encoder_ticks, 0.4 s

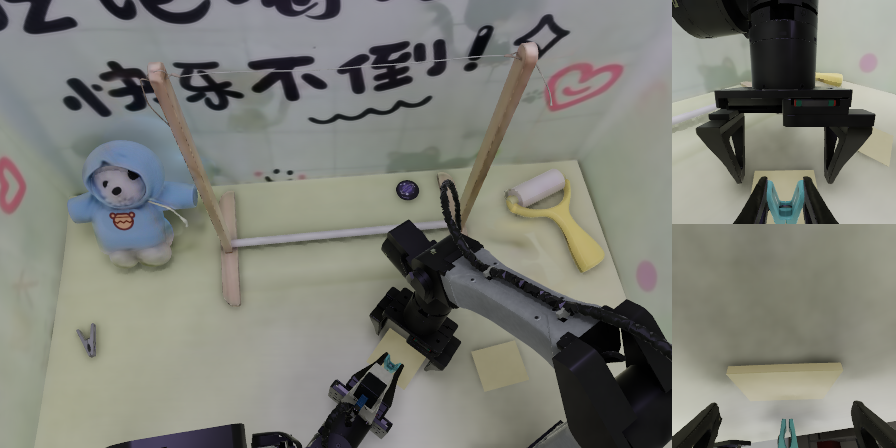R joints 30 99 59 -57 -19 71, 198 -133 32, -26 22 -94, -67 -74 1, 93. L joints -83 119 34 76 -41 -6, 162 -102 73, 74 -66 -12, -67 -75 0, 26. Camera 32 -18 852, 43 -2 -90, -7 -100 -1
2392,3171,2723,1399,1835,2861,93,1105,3406,2439,2912,1582,1982,26

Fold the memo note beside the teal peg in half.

2392,3171,2723,1399,1835,2861,93,1112,3427,2436,2952,1594,1998,24
